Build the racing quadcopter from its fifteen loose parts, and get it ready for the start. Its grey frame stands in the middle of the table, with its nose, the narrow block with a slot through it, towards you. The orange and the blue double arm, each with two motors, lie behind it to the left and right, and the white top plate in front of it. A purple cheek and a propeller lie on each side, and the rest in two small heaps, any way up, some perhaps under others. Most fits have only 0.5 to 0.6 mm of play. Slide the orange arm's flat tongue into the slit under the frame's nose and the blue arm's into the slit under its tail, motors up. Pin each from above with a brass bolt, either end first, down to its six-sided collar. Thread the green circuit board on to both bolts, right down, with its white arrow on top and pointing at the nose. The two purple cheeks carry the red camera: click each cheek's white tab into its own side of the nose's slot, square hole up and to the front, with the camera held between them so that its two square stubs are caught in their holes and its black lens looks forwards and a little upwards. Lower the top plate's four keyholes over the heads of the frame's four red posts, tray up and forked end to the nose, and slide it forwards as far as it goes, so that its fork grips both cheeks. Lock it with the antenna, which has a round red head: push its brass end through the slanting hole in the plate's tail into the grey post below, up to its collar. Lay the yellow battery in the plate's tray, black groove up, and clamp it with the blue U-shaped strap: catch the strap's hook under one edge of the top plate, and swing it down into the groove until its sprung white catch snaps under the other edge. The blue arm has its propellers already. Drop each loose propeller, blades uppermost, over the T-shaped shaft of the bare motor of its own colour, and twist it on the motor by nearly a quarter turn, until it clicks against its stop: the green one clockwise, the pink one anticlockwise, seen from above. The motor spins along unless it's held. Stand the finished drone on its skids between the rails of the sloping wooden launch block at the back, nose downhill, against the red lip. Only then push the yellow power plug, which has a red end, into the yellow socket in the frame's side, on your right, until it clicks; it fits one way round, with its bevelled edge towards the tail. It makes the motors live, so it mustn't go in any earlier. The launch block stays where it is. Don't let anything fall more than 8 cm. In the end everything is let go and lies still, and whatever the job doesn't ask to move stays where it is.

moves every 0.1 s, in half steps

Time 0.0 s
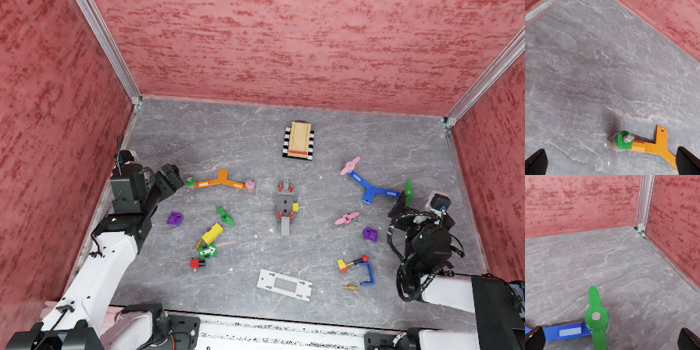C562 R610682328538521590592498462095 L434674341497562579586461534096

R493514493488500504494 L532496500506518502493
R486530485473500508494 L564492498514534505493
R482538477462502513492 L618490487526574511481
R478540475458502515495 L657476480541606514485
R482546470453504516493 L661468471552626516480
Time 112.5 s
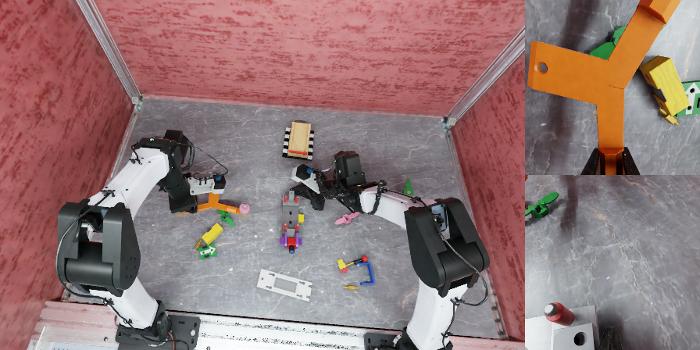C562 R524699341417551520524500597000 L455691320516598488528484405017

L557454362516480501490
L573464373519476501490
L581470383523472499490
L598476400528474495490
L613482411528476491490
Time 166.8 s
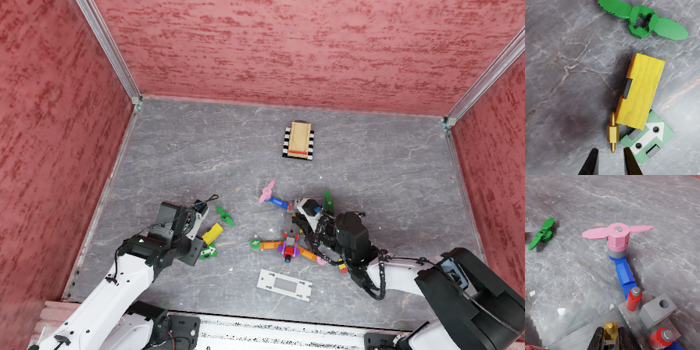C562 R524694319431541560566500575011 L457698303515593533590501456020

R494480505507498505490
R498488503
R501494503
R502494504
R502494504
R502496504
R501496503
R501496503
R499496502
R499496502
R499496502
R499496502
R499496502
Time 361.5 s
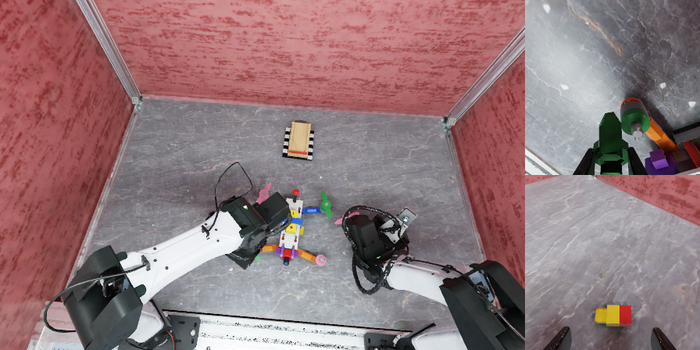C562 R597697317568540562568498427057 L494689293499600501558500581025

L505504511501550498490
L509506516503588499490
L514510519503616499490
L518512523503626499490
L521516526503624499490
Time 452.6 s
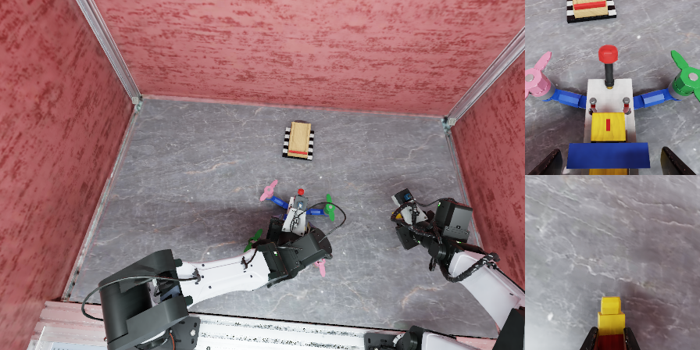C562 R601699319493580560589477540019 L525688315520564574596500473074

L500522510
L499522509
L500520507
L501514503
L503510502
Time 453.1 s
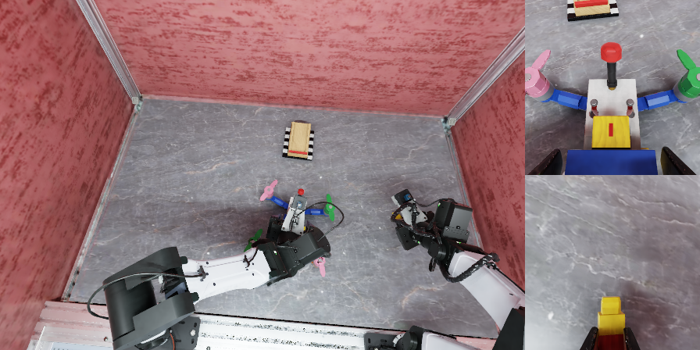C562 R601699319493580560589478540019 L524690316520563575597500474074

L502510501
L500510500
L500510500
L500510500
L500506500
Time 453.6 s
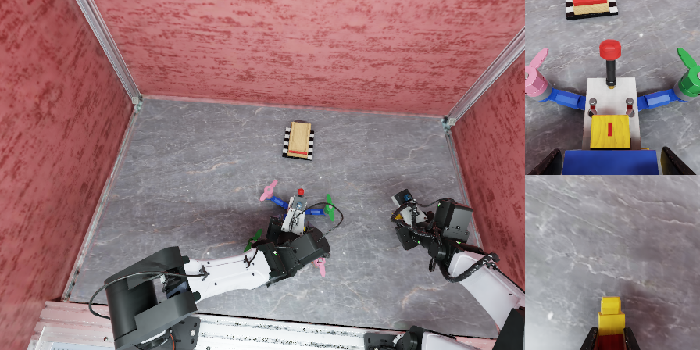C562 R601699319494580560589477540019 L525691316521563575596500473074

hold
hold
hold
L500500500500500500470
L500500500500500500470
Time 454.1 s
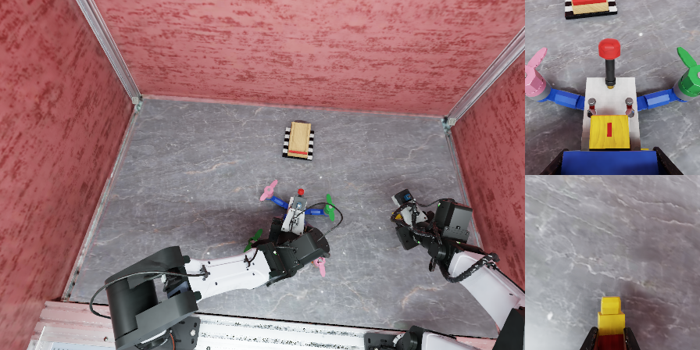C562 R601699319494580560589477539019 L525691316521563574596500473058

L500500500500500500483
L500500500500500500489
L500500500500500500489
L500500500500500500489
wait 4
L496482499501500503490
L491466496498500506490
L491442496498500506490
L489420495498500506490
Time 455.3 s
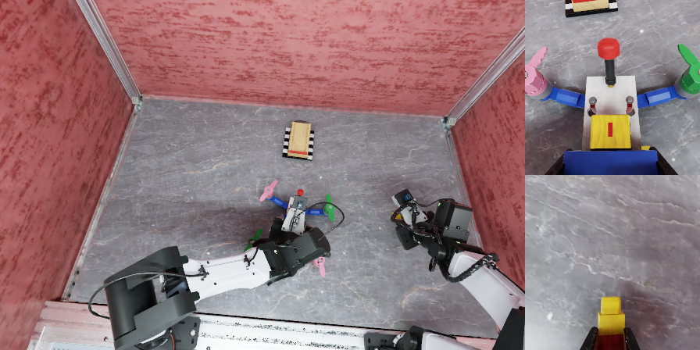C562 R601699319494580560589477539019 L524691315519566573596502472056

L496404499501498498490
L506384509508496488490
L514386515514496483490
L518392520516494480490
L521396522518494478490
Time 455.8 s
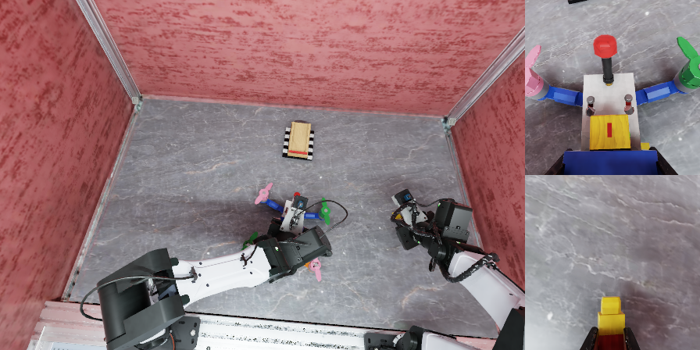C562 R601699319494580560589477539019 L521689313515572568595508471056

L523396523519494476490
L525396524522494476490
L525398524522494476490
L522402525522494476490
L520414524520494478490
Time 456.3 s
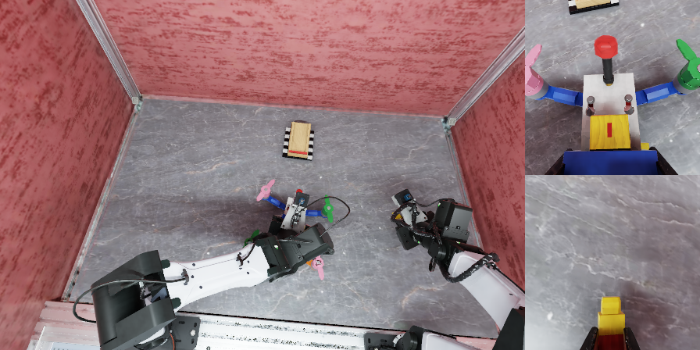C562 R601699319494580560589477539019 L523683313518570569596504471056

L515436520517494483490
L510462517512494489490
L508488510506496495490
L505502503
L506504502
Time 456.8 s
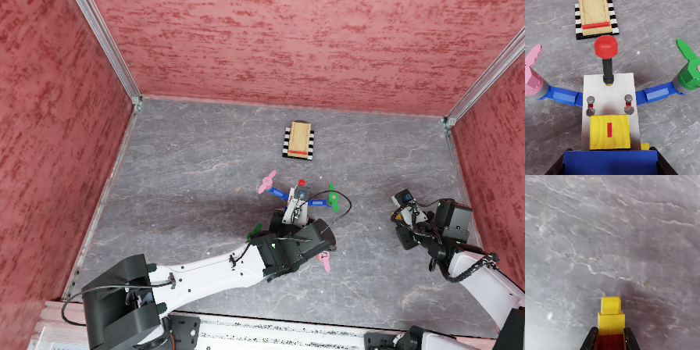C562 R601699319494580560589477539019 L524676316520564574596501473056

L506504502
L504506501
L504506501
L503508499
L500508500
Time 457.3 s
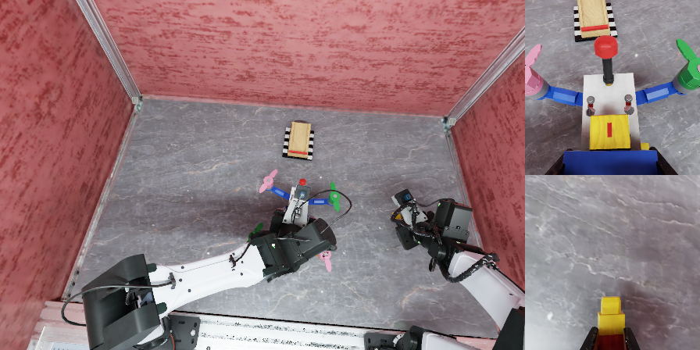C562 R601699319494580560589477539019 L524676316521564574596500473056

L500508500
L500508500
L500508500
R487486515500490500500 L505498521502502501490
R473474528501482498500 L510486541
R462468541502470497500 L516478567507502500490
R454468549502462497500 L522470584509502497490
R454484539498460499500 L524472578511504495490
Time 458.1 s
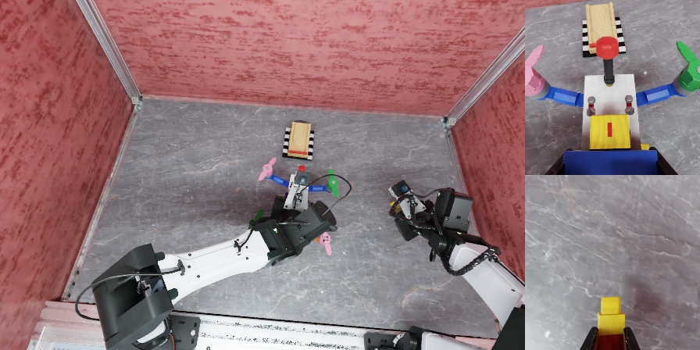C562 R598694325490577563584472547019 L524674327517561577597501477056

R451492532496456499500 L527478577511506495490
R447492531497454498500 L530482577511506495490
R447490531498456499500 L531482570509506494490
R448492530500458500500 L531480578510504492490
R453494526499460502500 L531476582513504492490
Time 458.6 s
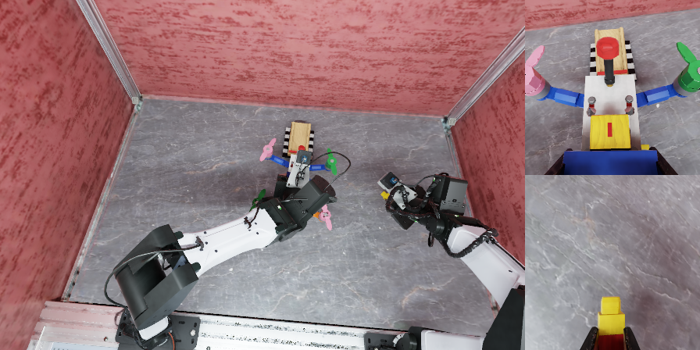C562 R592691332480577561570468564019 L526674342513557581598504481056

R459498520496464502500 L530474572511506491490
R459498520496464502500 L530476577514504490490
R456496521497462501500 L531478582514504490490
R459498518496466502500 L532476573511506491490
R456498518496464502500 L531476578511506491490
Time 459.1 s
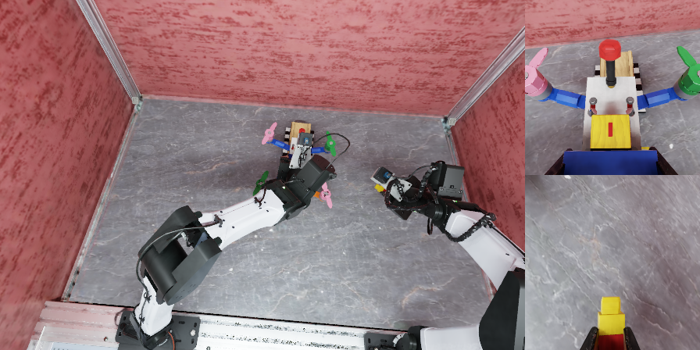C562 R589689337471577558558466574019 L527675357510552585599505486056

R457498519496462502500 L529476581511506491490
R460500516496466502500 L532474573511506491490
R457498524498464503500 L531476578510508490490
R455496530498462503500 L532478580510508490490
R457496531497466505500 L531476570510510490490
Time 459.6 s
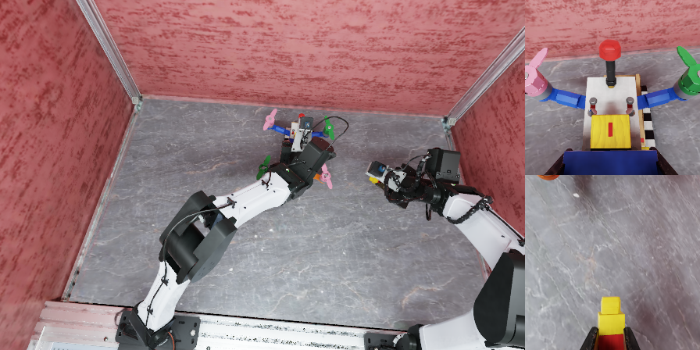C562 R585686344464576554543462582019 L529677372507549587599505489056

R456494535498464503500 L531474575511508488490
R453494536495462504500 L530470579511508488490
R456498528495466504500 L534464567511508488490
R456498532495470504500 L530468552508510488490
R456500532494472505500 L522474535507510490490
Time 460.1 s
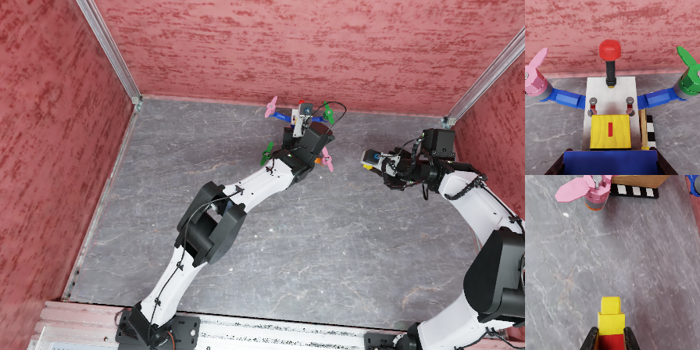C562 R582683354457575551529458586019 L531679385505546589600503493056

R453496547495472504500 L523476523506512492490
R451494553497472505500 L523474513504512491490
R451496549497476505500 L523470509504512491490
R454500541497480505500 L524462507505512489490
R458506529494482505500 L524458507505512489490
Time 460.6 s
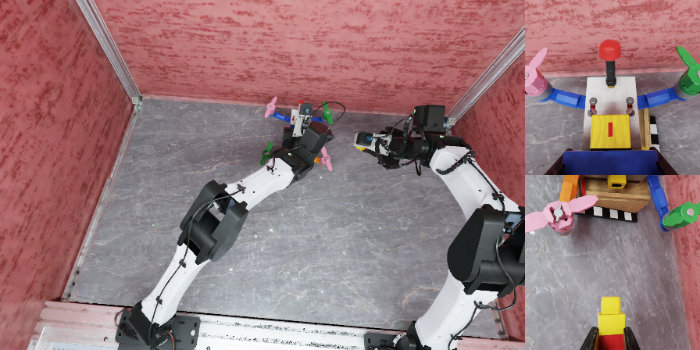C562 R577679368453573550519453586019 L531681386505546588600504492056

R461508521494486505500 L524458507507512490490
R464510517494486505500 L521460508507510490490
R468512512494488505500 L514470505505508493490
R469512506493490507500 L509476504505506493490
R472516502493490507500 L505478503505502493490
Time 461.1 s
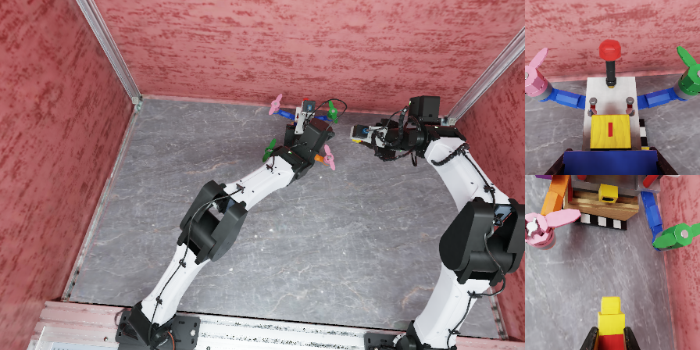C562 R575677373452572550516451586019 L533679387510546588599502487056

R469518503493490507500 L502478504505500496490
R468520507493490507500 L501478503505500496490
R465520508493490507500 L501480503505500496490
R468520504491490506500 L502480501505500496490
R471518497491492506500 L502482501
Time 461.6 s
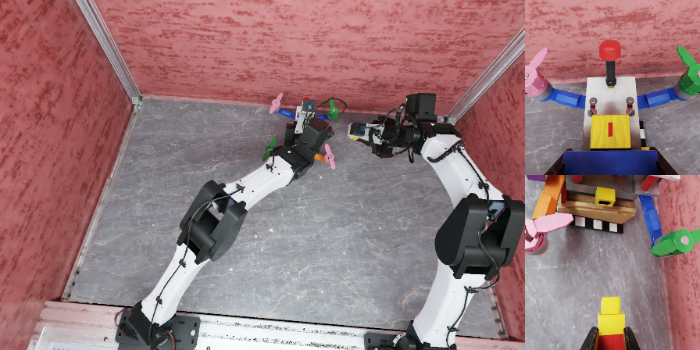C562 R574678376452572550515450586019 L534678387511545588599501487056

R473518493491492506500 L500484500
R475518490491492506500 L500486500
R477518491491492506500 L500486500
R477518491491492506500 L500486500
R477518491491492506500 L500488500
R479516492492494504500 L500488500
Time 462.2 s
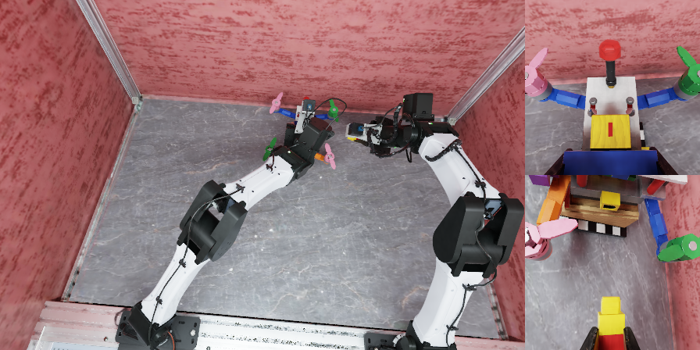C562 R572679375450572547514453587019 L534678387511545589599501487056

R486510493495496504500 L500488500
R493502495 L500488500
L500488500
L500490500
L500492500
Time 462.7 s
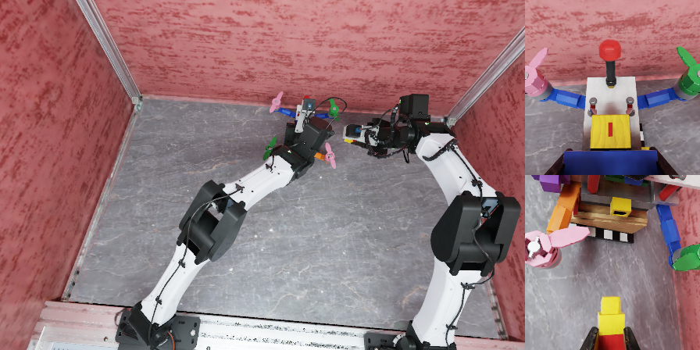C562 R570680374448572545513454588019 L534677387511544589599500487056

R503498502 L500496500
hold
L500504500
L500506500
L500506500
L500504500
